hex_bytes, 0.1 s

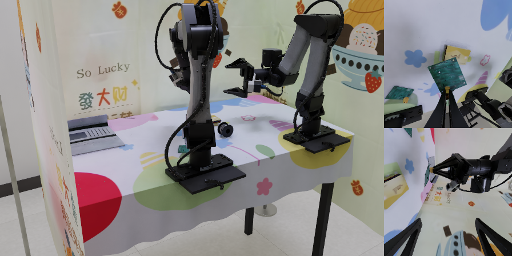R 131 357 1372, -96 2 -28, 1 -99 -11, 93. L 25 402 1270, 27 94 22, 70 -35 62, 7. Camera 523, 0 37 93, 100 0 0

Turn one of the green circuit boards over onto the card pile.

80180A7F78008008000008168797DD78A77977CFFF
